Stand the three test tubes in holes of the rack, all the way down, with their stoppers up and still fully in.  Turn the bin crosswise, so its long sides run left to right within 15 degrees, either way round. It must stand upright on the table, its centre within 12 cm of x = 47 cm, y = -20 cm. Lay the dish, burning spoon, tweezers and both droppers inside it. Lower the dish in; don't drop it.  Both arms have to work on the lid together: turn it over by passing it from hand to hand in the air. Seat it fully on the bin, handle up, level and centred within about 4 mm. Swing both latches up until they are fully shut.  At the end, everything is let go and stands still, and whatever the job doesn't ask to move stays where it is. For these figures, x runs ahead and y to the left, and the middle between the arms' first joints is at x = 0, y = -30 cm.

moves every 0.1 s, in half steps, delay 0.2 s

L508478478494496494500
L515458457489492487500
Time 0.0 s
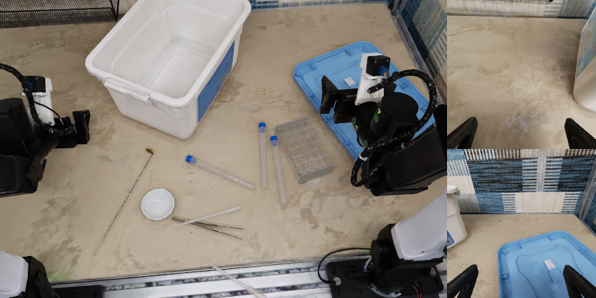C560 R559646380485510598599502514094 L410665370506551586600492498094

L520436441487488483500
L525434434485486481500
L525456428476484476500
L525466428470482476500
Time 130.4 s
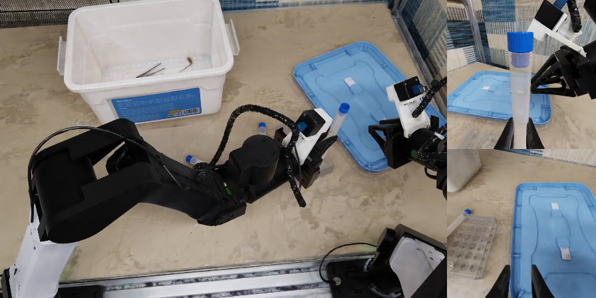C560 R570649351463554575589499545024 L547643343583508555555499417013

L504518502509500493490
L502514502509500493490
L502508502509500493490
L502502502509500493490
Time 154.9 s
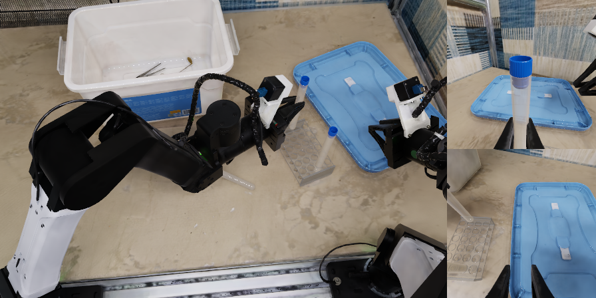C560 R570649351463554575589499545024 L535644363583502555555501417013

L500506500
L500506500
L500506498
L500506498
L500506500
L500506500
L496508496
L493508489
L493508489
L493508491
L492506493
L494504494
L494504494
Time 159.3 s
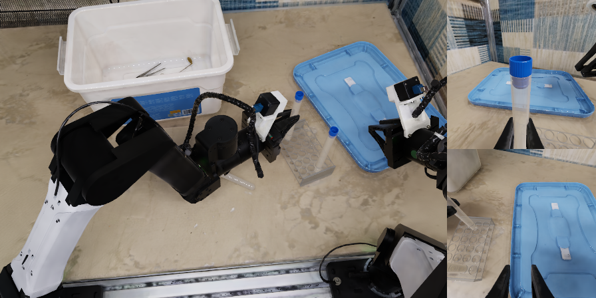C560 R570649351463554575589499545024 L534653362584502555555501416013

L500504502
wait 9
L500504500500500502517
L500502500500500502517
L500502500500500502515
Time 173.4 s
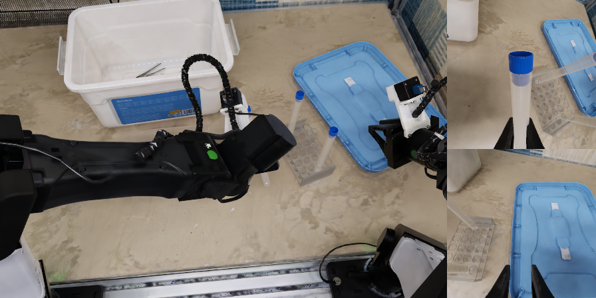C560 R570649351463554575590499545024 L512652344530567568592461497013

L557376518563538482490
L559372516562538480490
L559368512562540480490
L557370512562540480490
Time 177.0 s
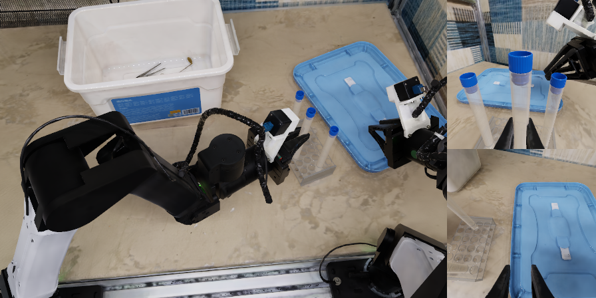C560 R570649351463554575590499545024 L536647346584505554554501416013

L504484502
L502488502
L500492500
hold
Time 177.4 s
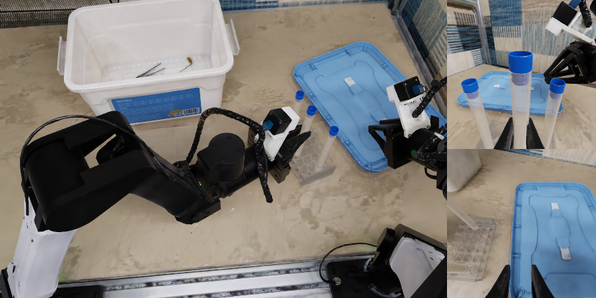C560 R570649351463554575590499545024 L536645347584503554554501416013

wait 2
L498502502
L498508502
L496514504
L496522502
L498530500
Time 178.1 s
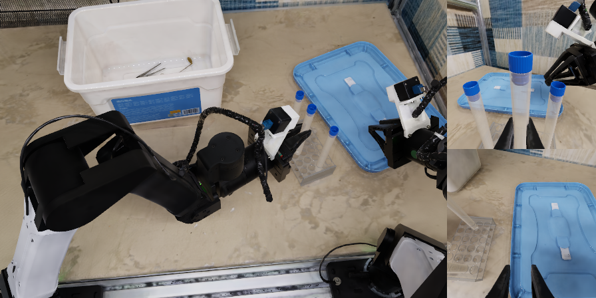C560 R570649351463554575590499545024 L536644347584502554554501416013

L498536500
L500540500
L500538500
L500534500
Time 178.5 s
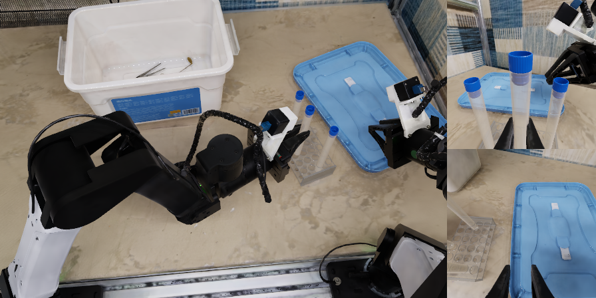C560 R570649351463554575590499545024 L536646347584501554554501416013

L500530500
L500526502
L500528502
L502528502
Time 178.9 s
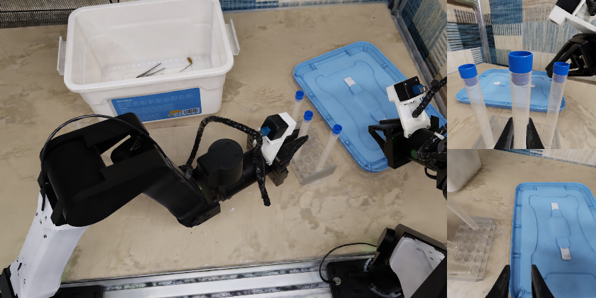C560 R570649351463554575590499545024 L536650347584501554554501416013

L502524500
L500518500
L500512500
L500512500
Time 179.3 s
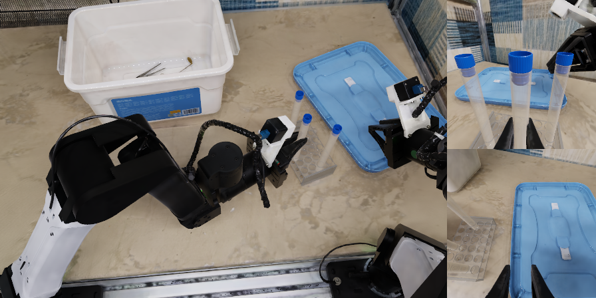C560 R570649351463554575590499545024 L536653348584501554554501416013

L500512500
L500512500
L500512500
L500510500
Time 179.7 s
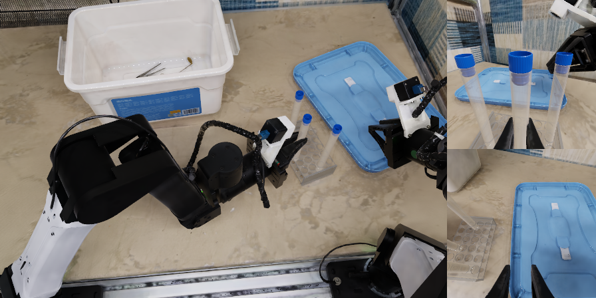C560 R570649351463554575590499545024 L536653348584501554554501416013

L500506500
hold
hold
hold
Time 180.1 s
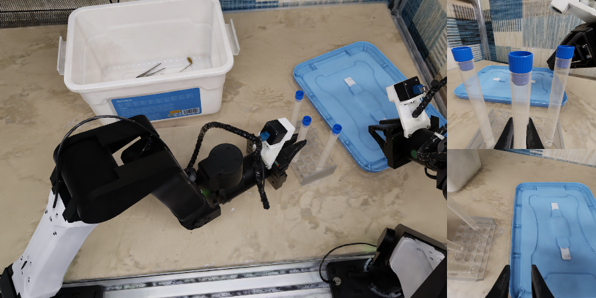C560 R570649351463554575590499545024 L536654348584502554554501416013

R493502512486500493500 L500500500498500500517
R486504523471500486500 L500500500498500500517
R486504529465502483500 L479484486498500500514
R496504528465506482500 L456470471
R503512518465512482500 L435456457
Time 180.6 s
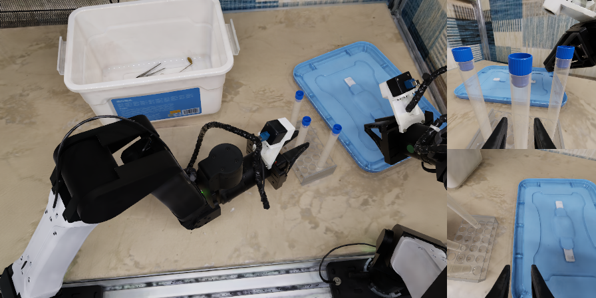C560 R567650353462561570588500548024 L536654348584502554554501416029

R505508508475510486500 L448440466
R503508508475510486500 L451418479507494492531
R501508510473508484500 L447418486506490496531
R495506518469506484500 L433422487506486500515
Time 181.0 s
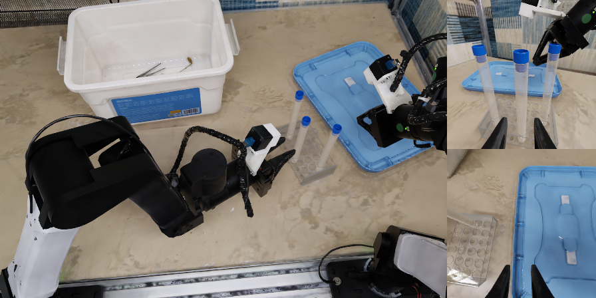C560 R566651357468573560588501547024 L528651343584505554554501416037

R499502512477506486500 L446442494504486502500
R501504508475508486500 L446452502503482508500
R500506506473508484500 L441464506501478514500
R493506514469506484500 L429458507501474516500
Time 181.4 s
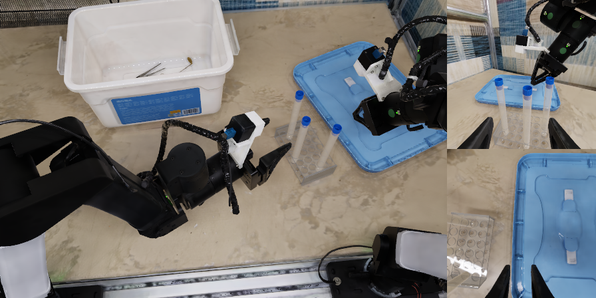C560 R564651360473582550588501547024 L521637341582498557557502418060

R497504508477506486500 L441464508501478512500
R498508504475506484500 L439468510501478514500
R496512502471506484500 L437478510499478518500
R491516509467504482500 L427470507499474520500
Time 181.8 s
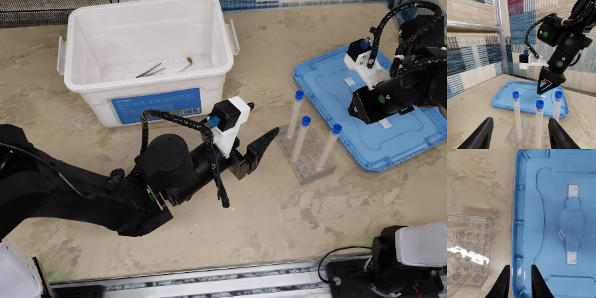C560 R563652364478589540589501546024 L514626342577496564564505423060

R496512506475504486500 L442476504501478516500
R492530497479504486500 L442478504499478518500
R484548493479504488500 L437486508497478520500
R474562496479504486500 L427476509499474520500
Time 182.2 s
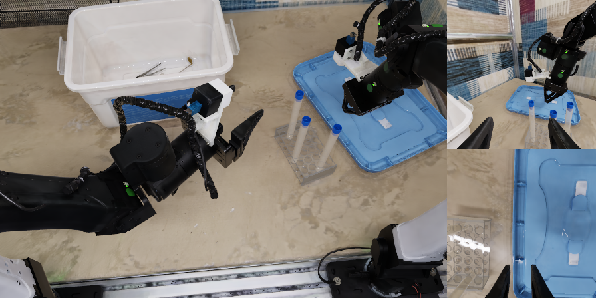C560 R560654367484594529589501546024 L506616342571495570571508430060

R482550499483504489500 L439476506499478516500
R494526502493504491500 L443476506499478518500
R504506504498504494500 L441476508499478518500
R504500502 L433456509501476516500
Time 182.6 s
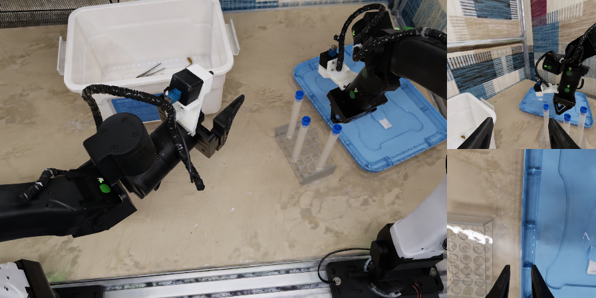C560 R557663366488597519589502546024 L497609343564496577576512437060

L443456506501480512500
L443454506501480512500
L441460506501478516500
L435458507499476516500
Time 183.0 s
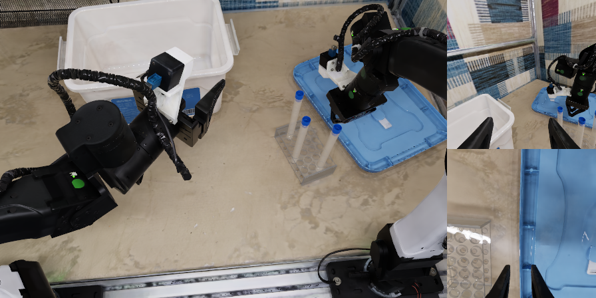C560 R557663366489597520589501545024 L490601344557496582581516444060

L444462504501478512500
L448466502499480512500
L454480503499482514500
L458482503497484514500
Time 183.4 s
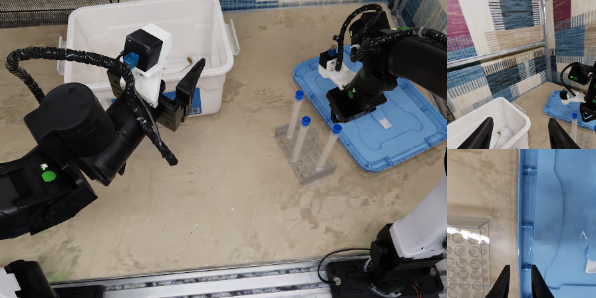C560 R557663366490598520589500545024 L482592345550495586585519452060

L460480501499486510500
L464482499499488508500
L468486500499488508500
L472486498497490508500
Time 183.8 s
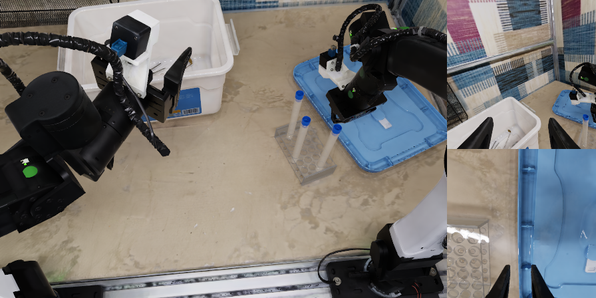C560 R557663366490598519590500545024 L478588346545496589587523457060

L472486498500490506500
L472484498500490506500
L470486498500490504500
L474488496500492504500
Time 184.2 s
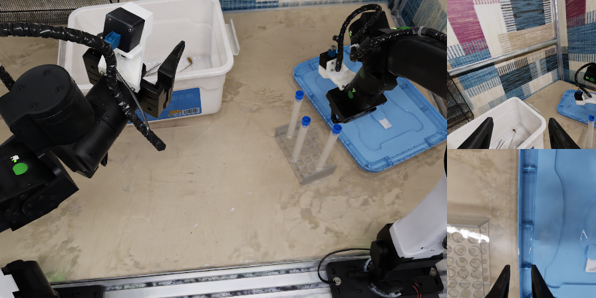C560 R557663366490598519590500545024 L476586346543496590588524459060

L478492496500494504500
L482494495498494504500
L484496495498494504500
L486496495
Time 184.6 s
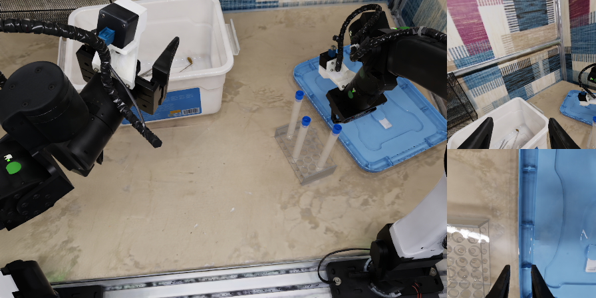C560 R557663366490598519590500545024 L474585347541496591589525461060

L486496495
L488496495
L492496497
hold
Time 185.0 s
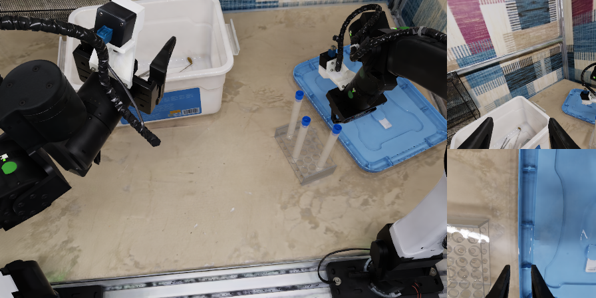C560 R557663366490598519590500545024 L473585347540497592589526462060

hold
hold
hold
hold
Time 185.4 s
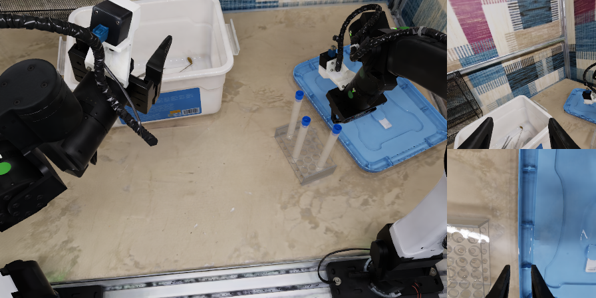C560 R557663366490598519590500545024 L472584346539497592589526463060

hold
R496520504
R494538506
R491548507
R496542502
R498536500
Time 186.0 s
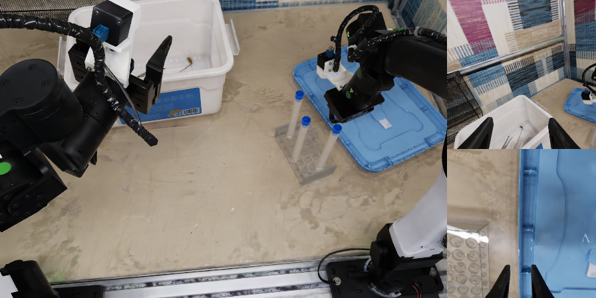C560 R556665367490598519589500545024 L472584346539498592589526463060

R500532500
R500534498
R500536496
R500532496
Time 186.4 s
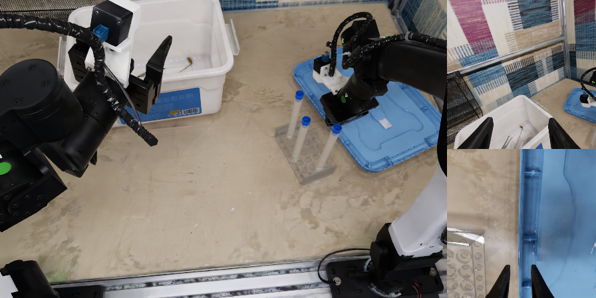C560 R556670368490598519589500545024 L472584346539498592589526463060

R500530496
R500530494
R500528494
R501522492
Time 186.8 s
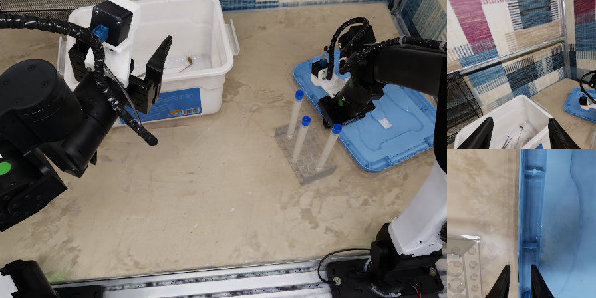C560 R555673369490598520589500545024 L472584346539498592589526463060

R503516492
R503514490
R503514488
R503514488
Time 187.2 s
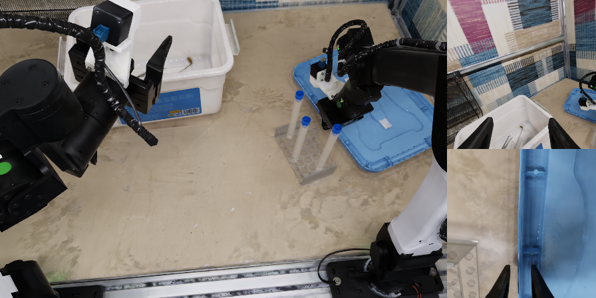C560 R555674369490597520589500545024 L472584346539498592589526463060

R503512488
R503510488
R503508488
R503508488
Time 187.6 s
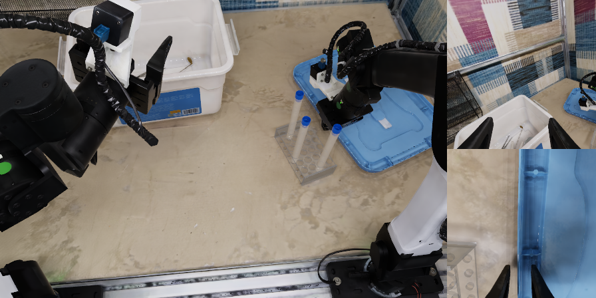C560 R555675370490597521589500545024 L472585347539498592589526463060

R503508488496502500476
R503508488496502500476
R499508486494500502491
R505510484
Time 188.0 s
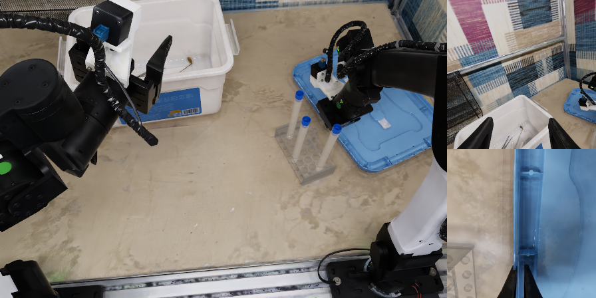C560 R555675370490597522589499545005 L472584347539497592589526463060

R505510484
R505510486
R505464484
R507418484496500500500
R507374486
R507340492
R506324502508500501500
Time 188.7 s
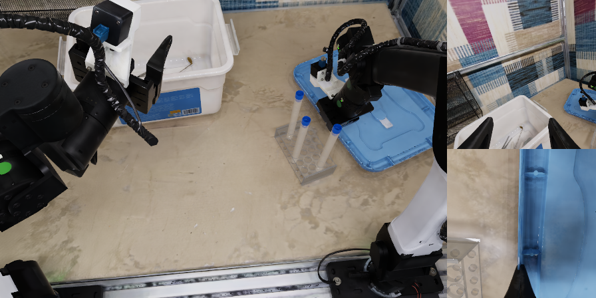C560 R555672368490598518589501545000 L472584347539497592589526463060

R506324502508500501500
R503330492508500501500
R499334488510502503500
R491334485516504507500
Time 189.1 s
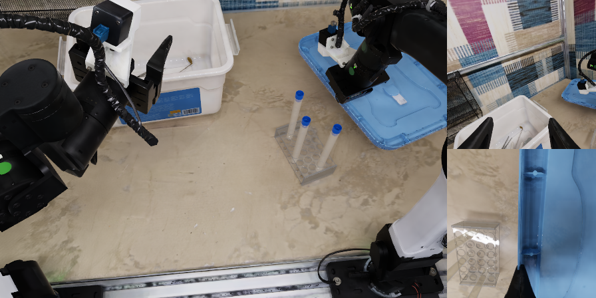C560 R554649370489597520589501545000 L472584346539497592589526463060

R483332487521508512500
R471330488527510518500
R465330489531510520500
R457334491534510528500
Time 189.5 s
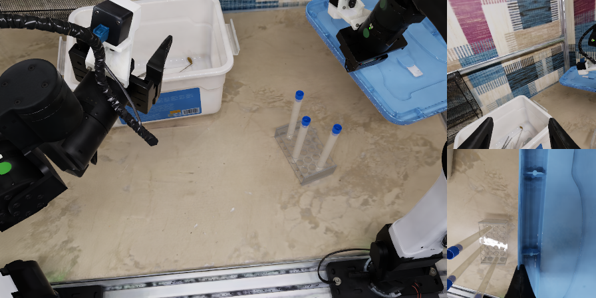C560 R553627371487596525591501542000 L472584346539497592589526463060

R452336495536510535500
R446350496535508541500
R442358498537504545500
R440374502535502547500
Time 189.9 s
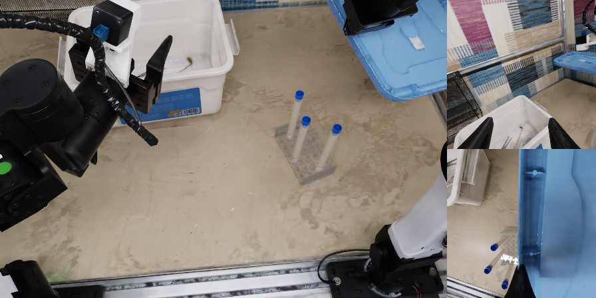C560 R546605371477589538592508538000 L472584346539497592589526463060

R438374504537500551500
R435366509544500553500
R433358511550498556500
R433352511554498556500
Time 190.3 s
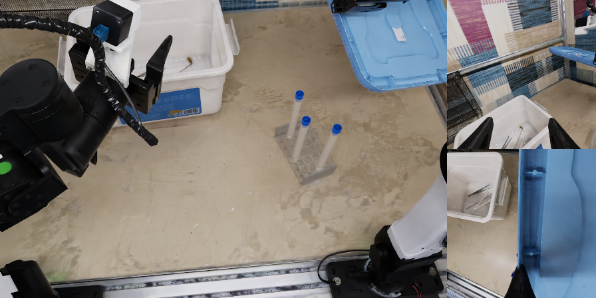C560 R538595371462581544591524535000 L472584346539497592589526463060

R433356511552496556500
R435358515552496558500
R435354517552496558500
R437348516554498558500
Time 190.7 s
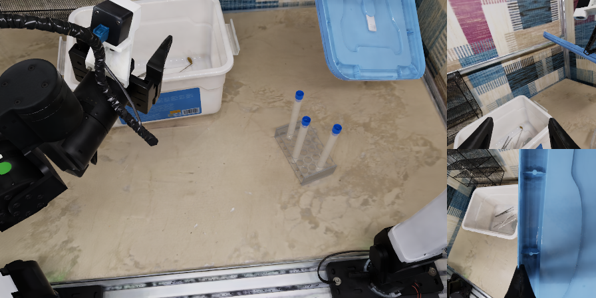C560 R529584372446565554584540537000 L472584346539497592589526463060

R455360509551498546500
R458352505555498546500
R458344503557498550500
R466356500553498542500
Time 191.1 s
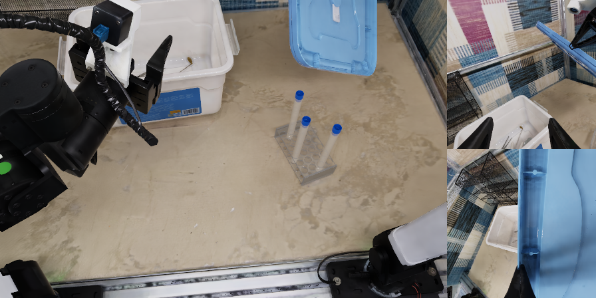C560 R520578374435548559575553539000 L472584346539497592589526463060

R464346497555498546500
R464338495557500550500
R475350490553500542500
R475342488555502546500
